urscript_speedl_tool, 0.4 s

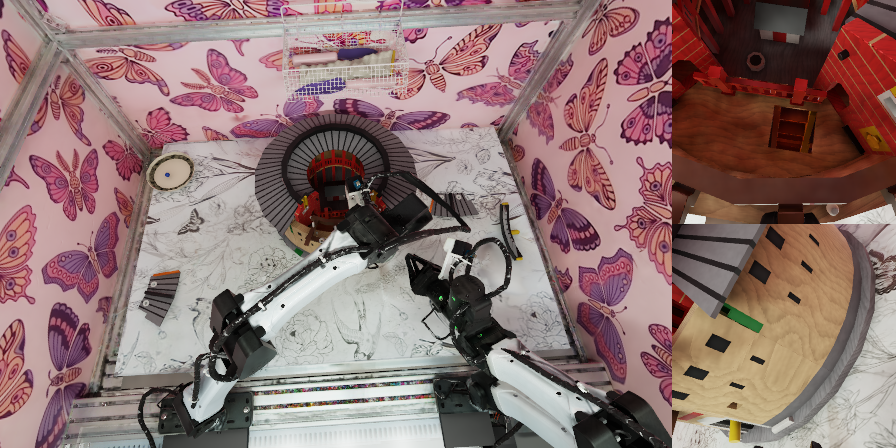R 170 747 273, -43 35 83, 71 70 7, 19. L 41 671 322, -14 80 58, 97 -1 25, 10. Camera 869, -1 90 44, 100 1 0

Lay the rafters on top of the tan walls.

speedl(in_tool([0.000, 0.000, 0.000, 0.00, 0.00, 0.00]), a=5) # right
rq_move(199) # right
speedl(in_tool([0.001, 0.002, 0.001, -0.02, 0.01, 0.00]), a=5) # left
rq_move(255) # left
